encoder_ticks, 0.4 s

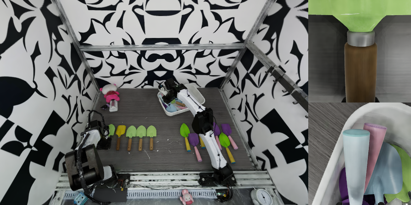R joints 27 148 146 -61 1 -15, 540 -40 94, 41 20 -89, 63 -77 12, 36. L joints 20 77 38 -45 -1 22, 195 383 23, 6 5 -100, -1 -100 -5, 23. Camera -120 64 884, 63 -1 -78, -1 -100 0
2353,3726,3705,1352,2055,1875,36,2280,2928,2479,1532,2036,2295,23

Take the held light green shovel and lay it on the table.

2351,3758,3685,1384,2057,1885,37,2282,2929,2471,1532,2037,2297,0
